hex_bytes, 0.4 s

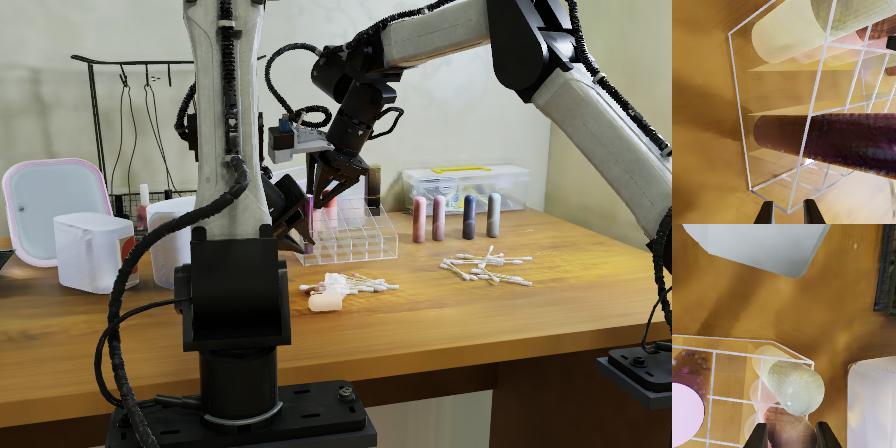R -31 208 989, -44 89 16, -35 -33 87, 24. L -47 255 894, 51 68 53, 76 -64 10, 15. Camera 292, 0 25 97, 100 0 0

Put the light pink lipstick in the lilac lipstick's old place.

8B08795E374D84B7D7CE2800800800800800800DAA
